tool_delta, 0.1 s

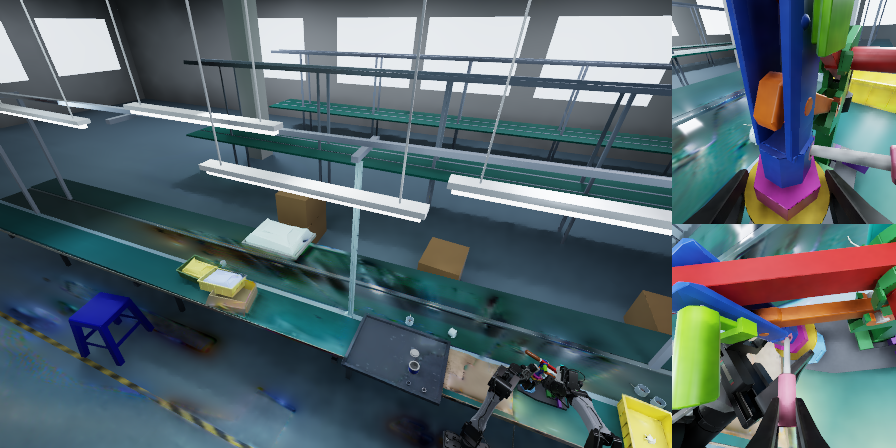R 1077 1565 924, 1 72 69, 77 44 -46, 13. L 1088 1625 994, 97 12 19, 19 4 -98, 61. Camera 1754, 0 54 84, 100 0 0

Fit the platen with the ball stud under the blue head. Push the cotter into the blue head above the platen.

R499500500500500502487 L500500500500500500463
